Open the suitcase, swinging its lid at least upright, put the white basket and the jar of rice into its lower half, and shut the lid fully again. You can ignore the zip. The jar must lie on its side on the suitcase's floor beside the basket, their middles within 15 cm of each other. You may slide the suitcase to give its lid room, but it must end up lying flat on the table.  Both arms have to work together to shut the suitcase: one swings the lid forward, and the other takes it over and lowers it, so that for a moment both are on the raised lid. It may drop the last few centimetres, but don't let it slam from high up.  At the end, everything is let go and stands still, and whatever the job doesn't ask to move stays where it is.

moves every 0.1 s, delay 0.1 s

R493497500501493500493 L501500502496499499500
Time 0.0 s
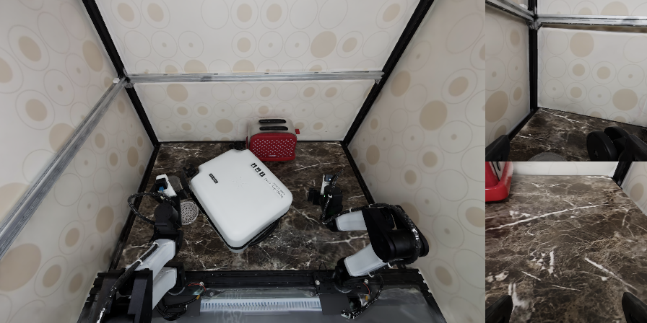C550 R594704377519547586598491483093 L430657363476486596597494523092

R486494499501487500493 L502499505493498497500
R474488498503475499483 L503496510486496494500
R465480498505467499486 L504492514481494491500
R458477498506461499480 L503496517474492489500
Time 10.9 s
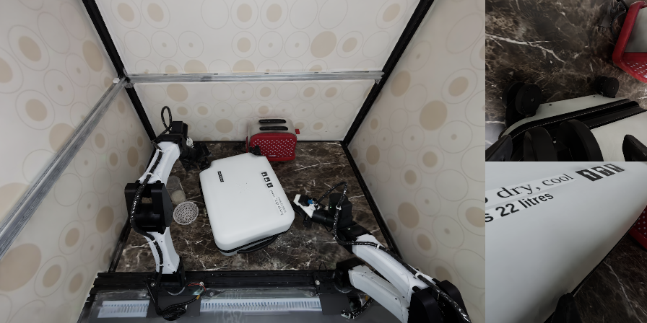C550 R546683344421537550546482587000 L456672397540582540577446533088

R501490508505499501500 L506475512524500466500
R502489508505500501500 L506473512525500467500
R504474507508499499500 L505473510524499469500
R507459507511499497500 L504473509523499471500
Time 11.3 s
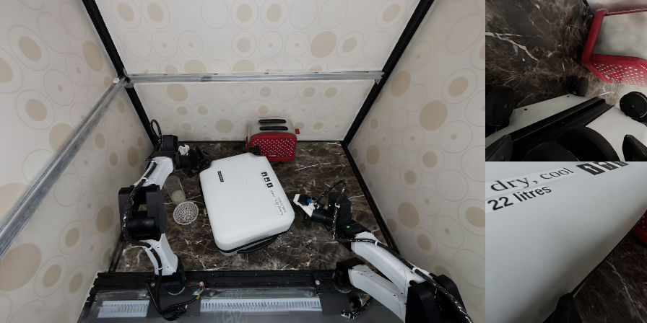C550 R546684344421538548545483588000 L456675397562560550553421530088

R507436502516498493500 L503473507519498475500
R508424496518498489500 L502474506516498478500
R497441478517500487500 L501475505513498484500
R486465463515502486500 L499479503510498489500
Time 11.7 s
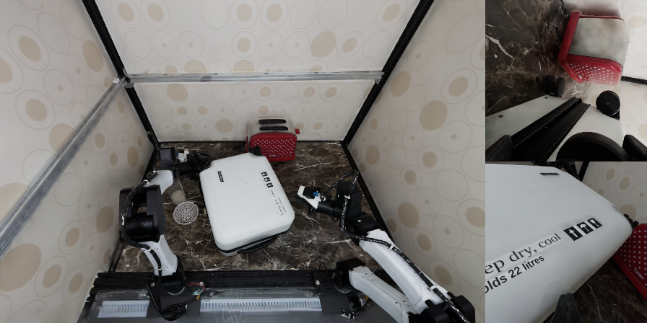C550 R546662345420532550540466585000 L458677397572540557530408526088

R479497456510504487500 L497481502508498494482
R484507467509510488500 L496485501506499497482
R489510481509516491500 L496488500506499499460
R491512487508519492500 L495490500506499500469
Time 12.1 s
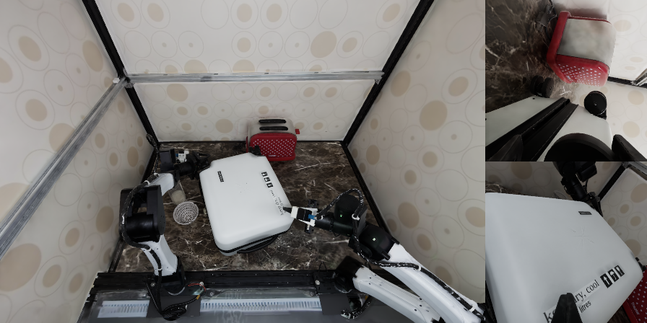C550 R534654325416532543524450583000 L459674398574532559523405523065

R492508488510520494500 L495495499503499501483
R491502489512521496500 L495496499503498501486
R485502485514521497500 L495492499500498504486
R478501482515521499500 L496488499498497507487
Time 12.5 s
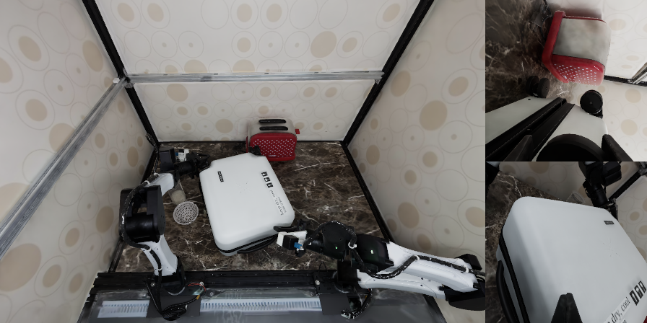C550 R525657310418536545517441579000 L459674398574531559522405522055

R472507482519523502500 L501474500496496514490
R469510484521525506500 L504460501495496519490
R476515499521526510500 L510449501494496524490
R483517511519525514500 L514445500493496527490
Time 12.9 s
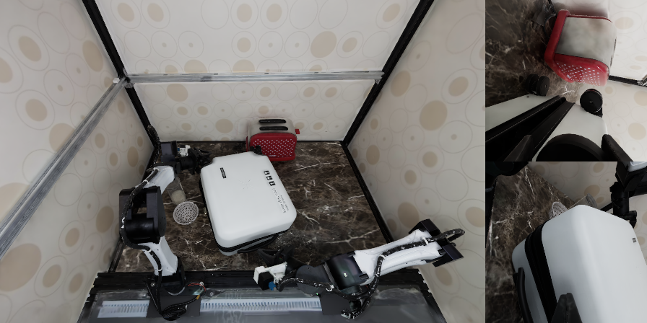C550 R512668296425536555512425565000 L461668400571542556532409527054

R491513520516523516500 L515447499493496528490
R492507520513520518500 L516452499493496527490
R490503530507518517500 L514465501493497522490
R489502541502517515500 L511472501494498519490
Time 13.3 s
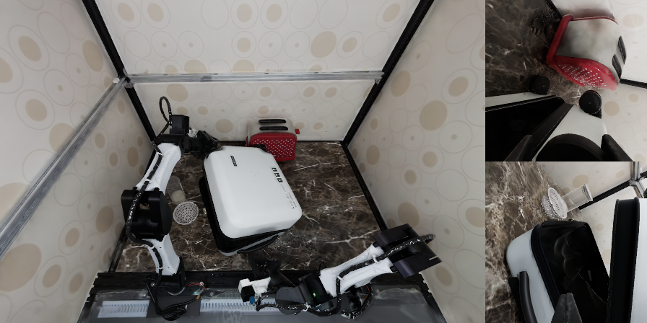C550 R505682297432524569518414548000 L470652402556563553554423535054

R488492555500520514500 L506481500496498514490
R486486560499520512500 L501486498498498511490
R486474550500515511500 L497491496499499508490
R489466542502510511500 L495493496500499507490
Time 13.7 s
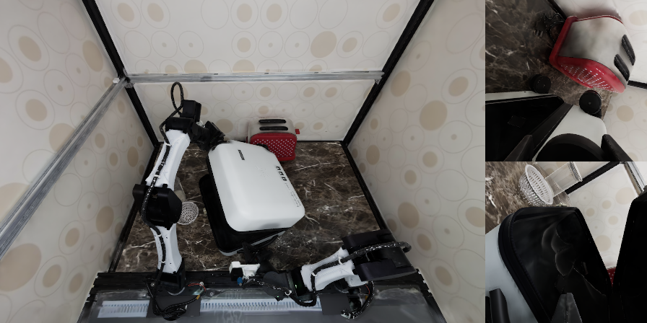C550 R501685311443520580530415543000 L475646404548572550562432538054

R498462528505506509500 L494496496500499505490
R504458518507504509500 L493497495500499504490
R507456511508504509500 L492497495501499503525
R509454509507504511500 L492498495501499503525
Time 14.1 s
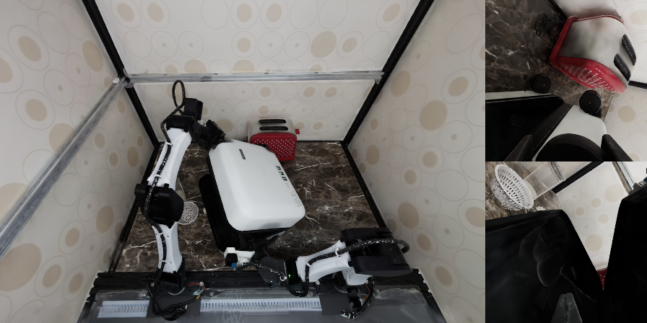C550 R498679318445515582535415539000 L475645404547573550563433539057

R509465509505505510500 L491499495501499502518
R508476509503505508500 L493496496504501499500
R509481509502506507500 L488480489505501499500
R509481510501506508500 L481463482507501499500
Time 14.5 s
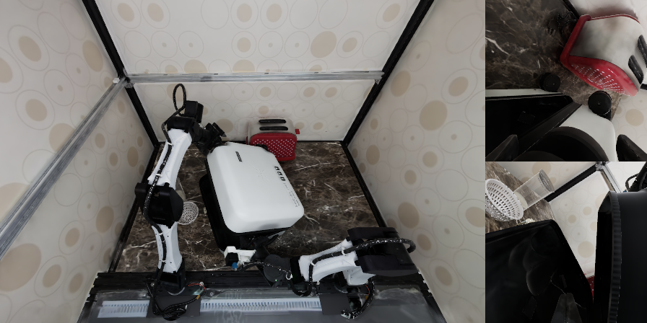C550 R498673318443510581536414536000 L474650403544577547564437543078

R510481511501507508500 L474451467509501497488
R510481511501507508500 L467445456510501495488
R511480511501507508500 L471463452512501491460
R511480511501508508500 L481485457512502488460
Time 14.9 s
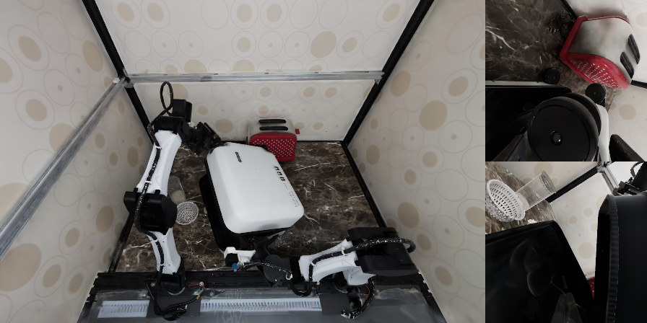C550 R498673317442510581535414536000 L466641395547573550561433542059

R511480511501508509500 L490509464512503486460
R511480511501508509500 L495514475516504484470
R511480512501508509500 L493514477520502481481
R511480512501508509500 L492509475523501479500
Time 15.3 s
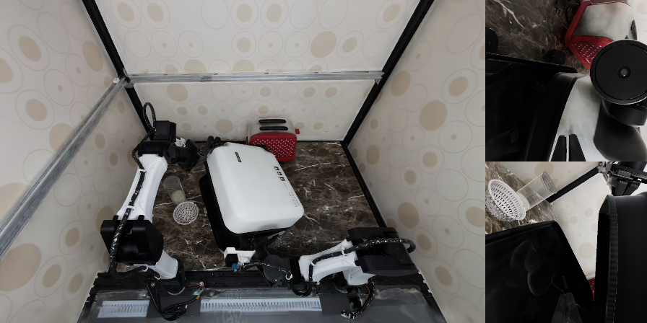C550 R498674317442511581535414536000 L462649379556566550551425542001

R511480511501508509500 L492506472526501477500
R511480511501508509500 L493505470528502477500
R511480511501508509500 L493508468528502476500
R511480512501508509500 L493509466528503476500
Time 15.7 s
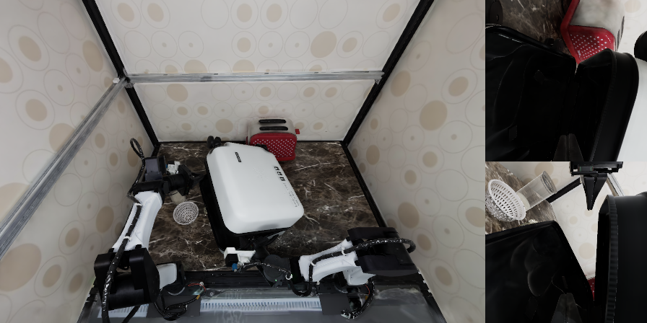C550 R498674317442511581535414536000 L458662365567545559530411534000

R511480512501508509500 L497501475526503481500
R511480511501508509500 L501493483524504486500
R511480511501508509500 L506482497522504493500
R511480511501508509500 L508480504519503497500
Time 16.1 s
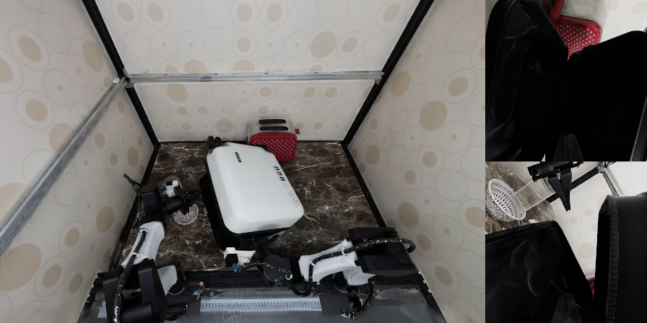C550 R498674317442511581534413536000 L456671356573523564509403524000

R511480511501508509500 L505481505515502500500
R511480511501508509500 L503486503511501501500
R510481511501507509500 L499490500509500501500
R509484509500506508500 L499493499507500502500
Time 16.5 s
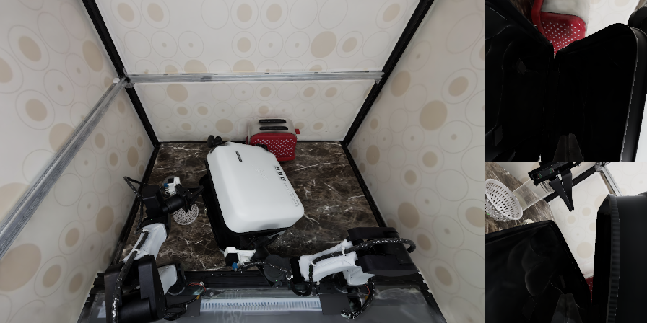C550 R498672318443509582537414535000 L458668358575515565507401515000

R507488507500504506500 L499495498506500502500
R505493506500503503500 L499496498505500502500
R503497505 L499496498505500502500
R502498504 L499496498505500502500
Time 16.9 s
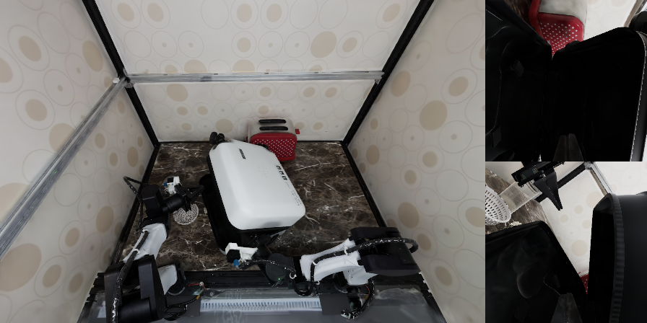C550 R500669319445506584542416533000 L458667358575514565507401514000

R502498504 L499496498505500502500
R502498504 L499496498505500502500
R502499504 L499496498505500502500
R502499504 L500496498505500501500
R502498504 L500497498504500501500
R502499504 L500498499
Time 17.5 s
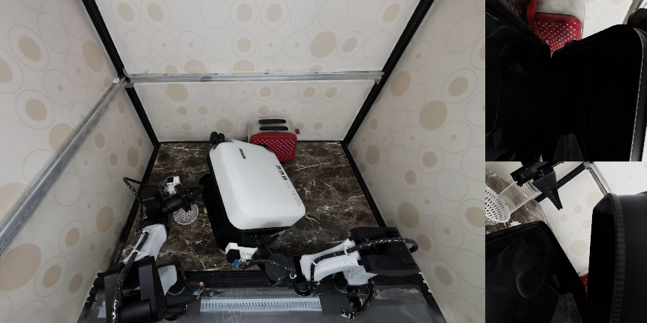C550 R500669319446506584542416533000 L458667358575513565507401511000

R502499504
R502499504
R502499504
R502499504
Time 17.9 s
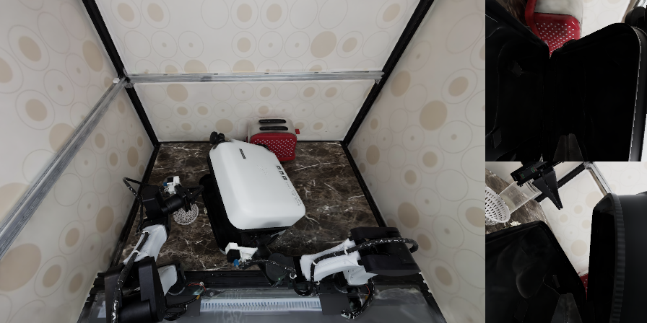C550 R500669319446506584542416533000 L458666357575512565508401510000

R502499504
R501499503
hold
hold
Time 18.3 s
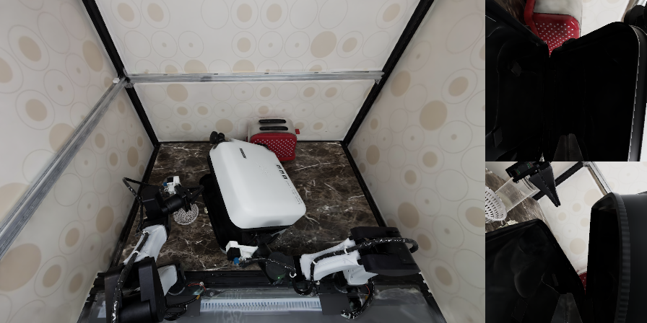C550 R500669320447505585543416532000 L458666357575512565508401509000

hold
L511499510
L523498520500499500500
L536490535
L541479547500494500500
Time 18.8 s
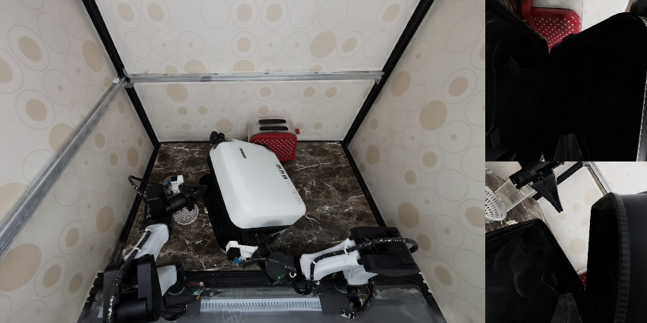C550 R500669320447505585543416532000 L464667359577513562509401510000

L523463541502492500500
L506456528503490499500
L498460519502491498500
L504466514499493498500
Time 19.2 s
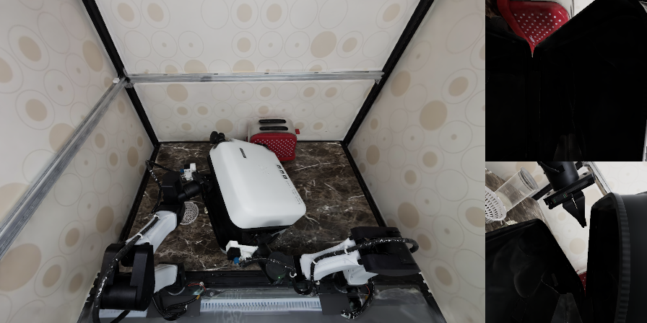C550 R500669320447505585543416532000 L474658368577511563509401507000

L511470513498495498500
R499501499 L515469512499496498500
R511502474496498501500 L511471510500497498500
R524502449492496502500 L506474507502497498500
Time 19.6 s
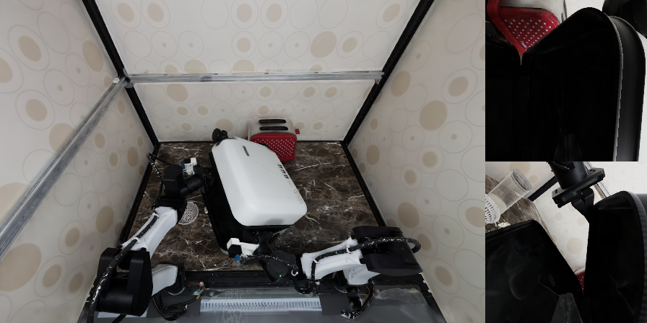C550 R502666321449504586547417532000 L476652370574512566508401509000

R536499439488495504500 L503478506502498498500
R543504445487496502500 L503479506502498498500
R546502477487499499500 L505476506503498498500
R547500498487499496500 L506474507504498498500
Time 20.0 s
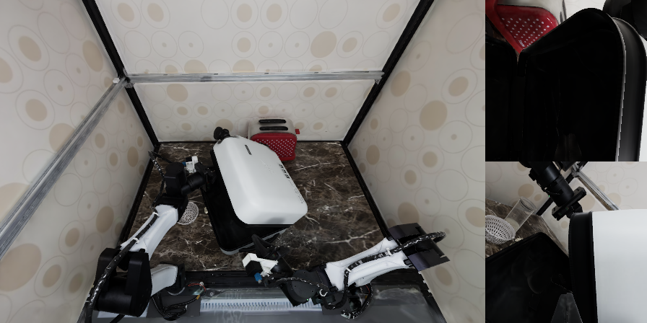C550 R511656304441505581557431545000 L478650371574513566508401511000

R549487514486497497500 L506474507504498498500
R549476519484495499500 L506475507504499497500
R547475522483492499500 L506475507504499497500
R544479520483490497500 L506475507505499497500
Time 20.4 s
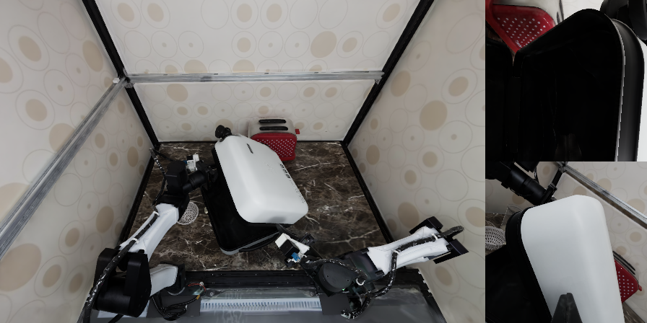C550 R529641310441509580567451556000 L479648371574513567507401511000

R532491519483488494500 L507474507505499498500
R518502516483485493500 L507474507505499498500
R504513513483483492500 L507474507505499498500
R493517508483480494500 L507476507504499498500
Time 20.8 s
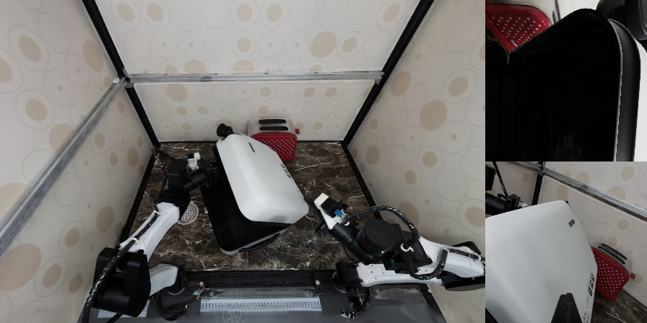C550 R546627323442513580574467559000 L480646372574511567507401510000

R484518505482478497500 L510474509504499497500
R479516506481477500500 L512472510504499497500
R474517518477476504500 L515470510504499497500
R471517528473475508500 L515470511504499497500
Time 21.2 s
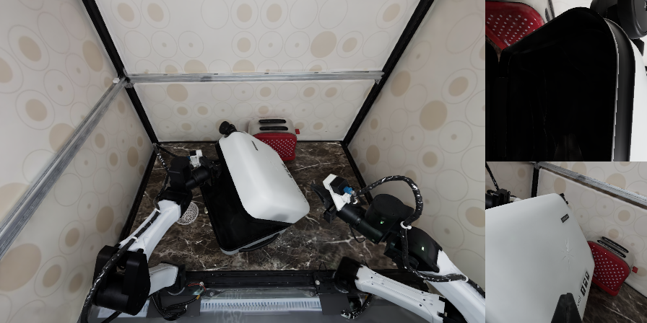C550 R551625332439519577573475564000 L483643373574510567506401508000

R469516543469474514500 L515471511504498497500
R466511551466473521500 L516471511503498497500
R467505557466474525500 L516472511503498497500
R471500559466476527500 L516472512503498497500
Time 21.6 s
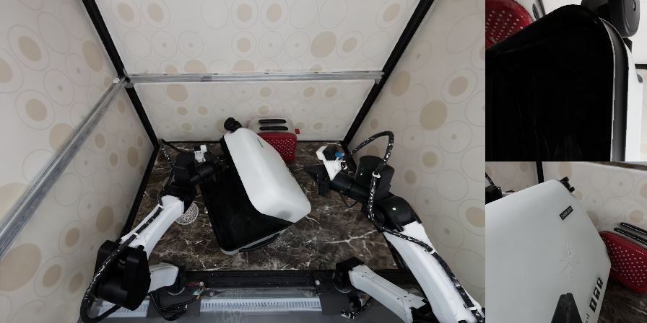C550 R549629352430531565568502573000 L488638375574508566505400506000

R475497547471479524500 L516474512503498497500
R478496533476482521500 L516475512503498497500
R481497511484485515500 L524471515503498496500
R485500499488488510500 L531468517503498496500
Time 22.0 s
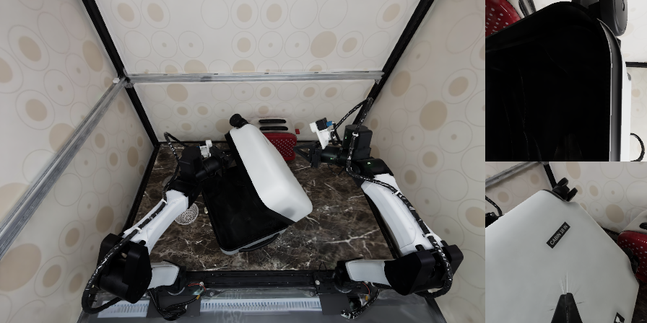C550 R545628372417528548556534576000 L493633377575506566504400504000

R496506496491492506500 L537467520502498497500
R505510501492494504500 L537470521501497498500
R513515506492496502500 L534475521500496498500
R516517508492496502500 L530481521499495499500
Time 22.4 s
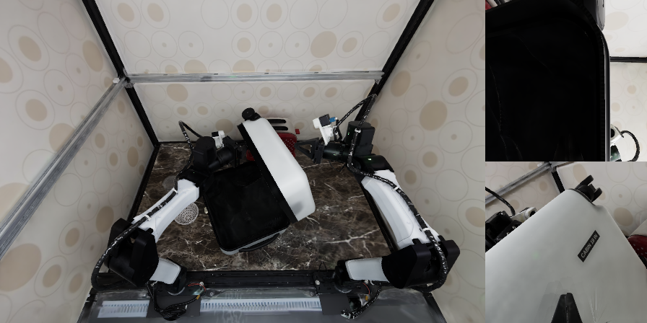C550 R547626373414525546552539576000 L506625381577502564502400501000

R517521508492495501500 L524489519498495499500
R517524507491495501500 L519495518497495500500
R517526507491495501500 L500505504497496500500
R514527505491494502500 L484510491497496500500
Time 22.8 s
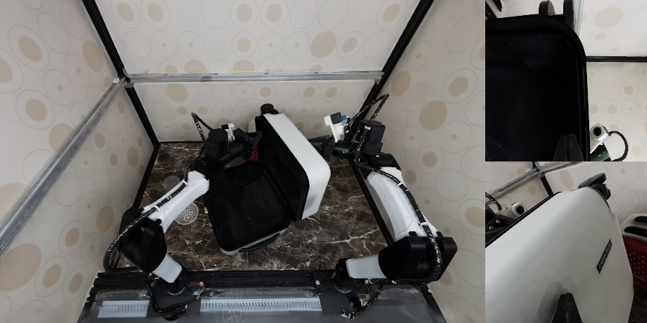C550 R558628378418525551557538573000 L514620385576501565501400500000

R510526502491492503500 L460522478499494509514
R509526501491492504500 L443525470502493516511
R506526500491491504500 L431529473507491528526
R504525499492491505500 L431539477508490537516
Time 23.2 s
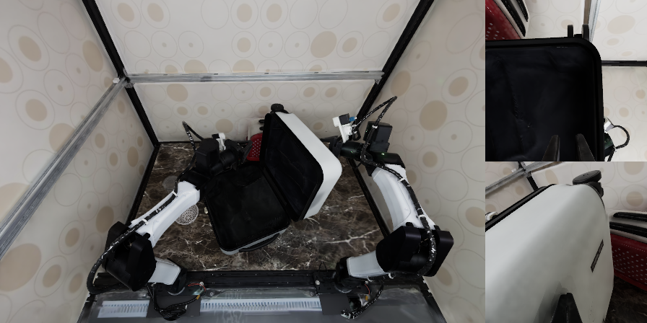C550 R567632382420526554560537570000 L502627378572508569510401502016

R501524498492490505500 L434554480507490544527
R500524497492491505500 L434566482504489548518
R497523496491491506500 L431570482503488550527
R494522495491491506500 L429566482504488551518
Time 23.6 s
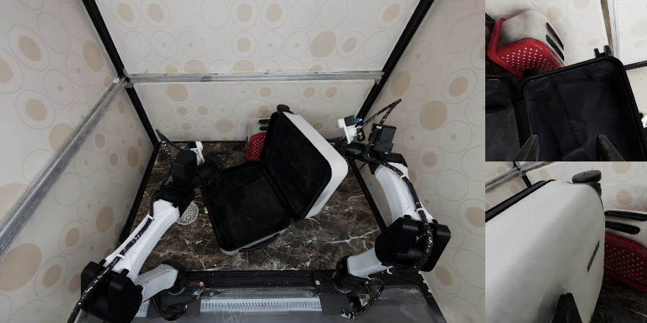C550 R573635384421526555561536570000 L481638370558525578546411495050

R490520493490491506500 L427563481504488551525
R487518492490491506500 L426560482505488551516
R485517491490491507500 L425559483504489549519
R484516491489491507500 L425556484504489547511
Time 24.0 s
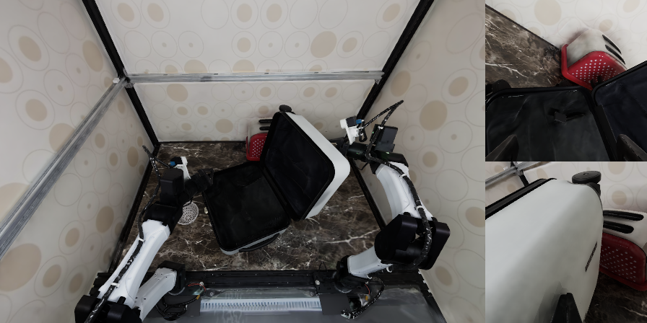C550 R575636385421526556562535570000 L460657363532541585581441499081

R484517491489491507500 L430549487504491542509
R484517491489491507500 L437541490505493537500
R484516491489491507500 L447529495506496531500
R484516491489491507500 L455521497507498526500
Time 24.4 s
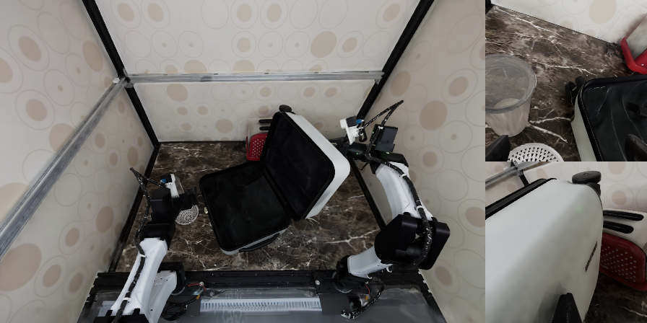C550 R575636385421526556562535570000 L439676357505548587596475508092

R484517491489491507500 L465512500507499521500
R484517491489491507500 L473507501506501518500
R484516491489491507500 L483501503506502513500
R484516491489491507500 L488498504505502510500
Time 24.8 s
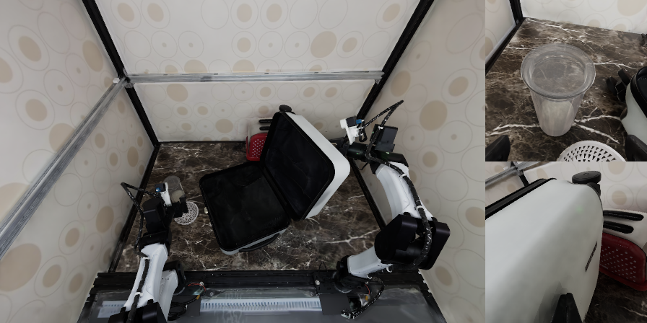C550 R575636385421526556562535570000 L427683355492545589599493512092

R484517491489491507500 L495497504504502506500
R484516491489491507500 L498497504502501504500
R484516491489491507500 L499498503
R484516491489491507500 L499499502
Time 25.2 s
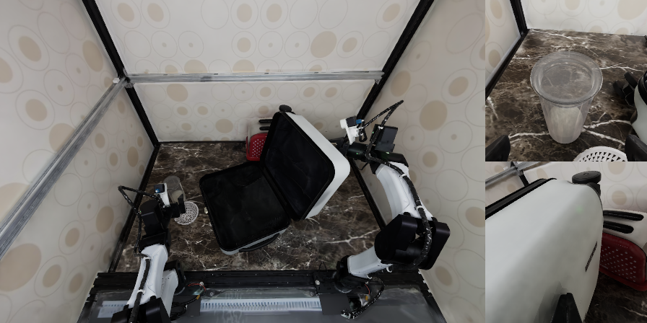C550 R575636385421526556562535570000 L425682355491541591599499510092

R484517491489491507500 L498500501
R484516491489491507500 L498500501
R485516491490492506500 L498501501
R486515491490492506500 L499501501
